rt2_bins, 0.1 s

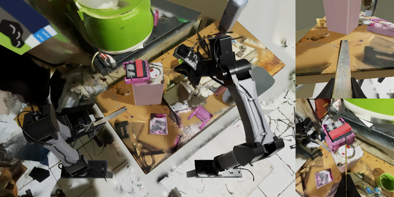R 332 -97 338, 30 74 -61, 93 -37 0, 2. L 227 244 3, 49 -84 -22, -86 -51 0, 27. Camera -68 18 1051, 37 0 -93, 0 -100 0

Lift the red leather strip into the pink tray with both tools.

0 128 128 128 128 128 128 255 128 128 128 129 127 128 254
